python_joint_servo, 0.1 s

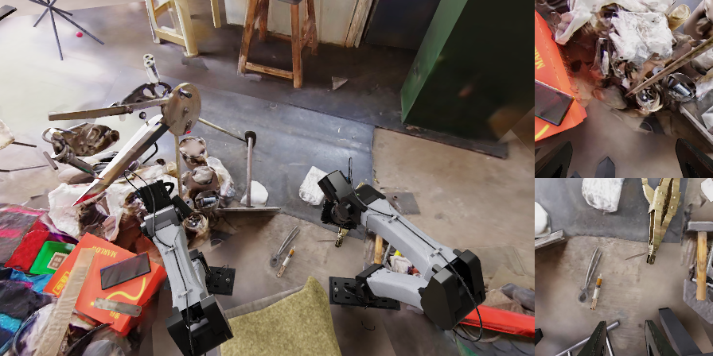R joints 36 68 49 -59 10 46, 197 -149 312, 26 -3 -97, -19 -98 -2, 35. L joints 32 41 33 -53 -7 -19, 148 372 314, 34 36 -87, 79 -61 5, 92. Camera -165 49 1137, 51 2 -86, 8 -100 2
right.servo_j([0.624, 1.191, 0.851, -1.031, 0.175, 0.794])
right.gripper.move(0.035)
left.servo_j([0.560, 0.717, 0.573, -0.925, -0.127, -0.333])
left.gripper.move(0.092)

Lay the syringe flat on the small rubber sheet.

right.servo_j([0.752, 1.281, 0.782, -0.935, 0.211, 1.017])
right.gripper.move(0.034)
left.servo_j([0.783, 0.780, 0.543, -0.875, -0.054, -0.339])
